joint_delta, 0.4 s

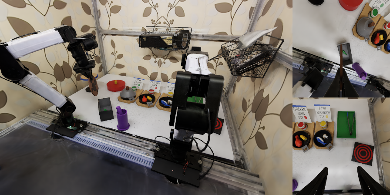R joints 4 55 56 -56 2 3, 251 -297 201, 56 0 -83, 0 -100 0, 68. L joints -31 60 74 -89 -7 -56, 162 233 235, 26 -3 -97, 43 -89 14, 4. Camera -390 -300 533, 80 29 -52, 34 -94 0

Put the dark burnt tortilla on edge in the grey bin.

R500500500500500500501 L496451375574616363496
